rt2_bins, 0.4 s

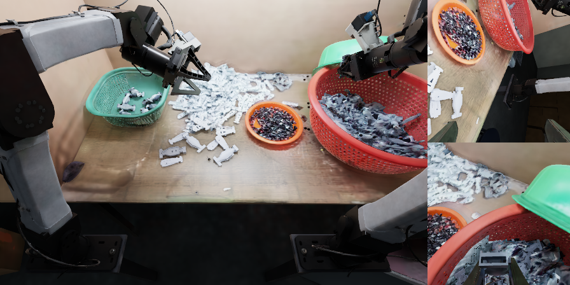R 429 -386 214, 69 19 -70, 37 -92 12, 24. L 352 20 220, -17 -89 -43, -42 -33 84, 86. Camera -84 -11 549, 60 0 -80, 0 -100 0

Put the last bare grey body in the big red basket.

0 78 47 129 107 171 55 207 128 128 128 128 128 128 16
